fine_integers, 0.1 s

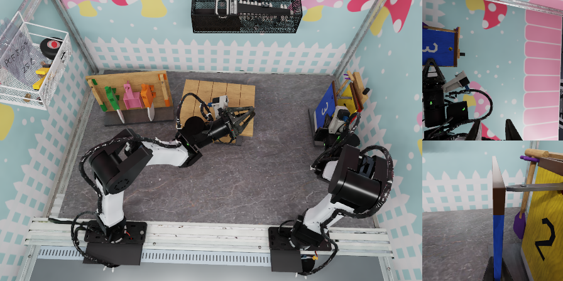R 401 -422 148, 99 -8 -11, -8 -100 0, 4. L 328 -124 269, 43 -87 25, 4 29 96, 23. Camera -139 -19 922, 48 2 -87, 4 -100 0
40079,-42241,14837,23000,-908,20544,430,32754,-12375,26914,12621,4046,2466,2309

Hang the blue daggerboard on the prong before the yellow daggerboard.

40086,-42736,14945,23015,-926,20539,0,32758,-12373,26911,12618,4047,2468,2394
